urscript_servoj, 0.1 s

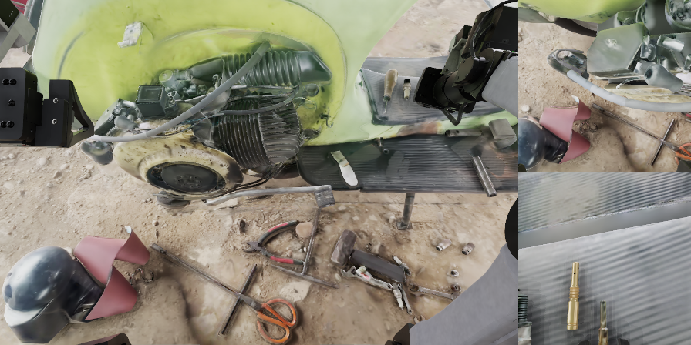R joints -18 110 86 -22 2 1, 501 -374 340, 64 -23 -73, -34 -94 0, 17. L joints 14 76 98 -85 7 11, 268 257 506, 45 0 -89, 1 -100 0, 92. Camera 55 0 755, 52 0 -86, 0 -100 0
servoj([-0.3108, 1.9256, 1.4994, -0.3793, 0.0317, 0.0131]) # right
rq_move(207) # right
servoj([0.2368, 1.3237, 1.7108, -1.4848, 0.1184, 0.1994]) # left
rq_move(0) # left

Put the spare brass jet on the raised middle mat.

servoj([-0.3128, 1.8661, 1.5714, -0.5090, 0.0227, -0.0001]) # right
